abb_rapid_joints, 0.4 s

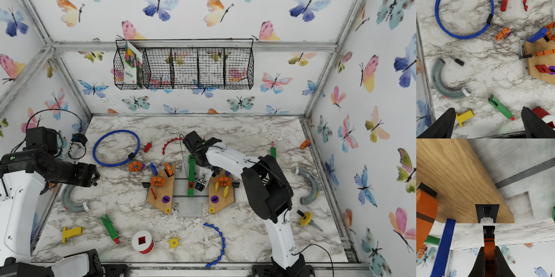R joints 38 121 92 -49 28 -116, 395 -89 77, 44 -24 -87, 49 87 1, 12. L joints 14 68 72 -71 11 21, 252 336 235, 42 -7 -90, -17 -99 0, 78. Camera -122 -60 883, 63 0 -78, 0 -100 0
T_ROB_R: MoveAbsJ [38.3,120.9,92.1,-49.2,27.8,-115.5], vmax, fine, tool0;
T_ROB_R: g_MoveTo 11.7;
T_ROB_L: MoveAbsJ [13.6,68.2,72.3,-71.1,10.7,21.3], vmax, fine, tool0;
T_ROB_L: g_MoveTo 78.3;

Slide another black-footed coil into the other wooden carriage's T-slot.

T_ROB_R: MoveAbsJ [38.6,122.5,92.9,-50.1,29.3,-114.3], vmax, fine, tool0;
T_ROB_R: g_MoveTo 0.0;
T_ROB_L: g_MoveTo 78.0;
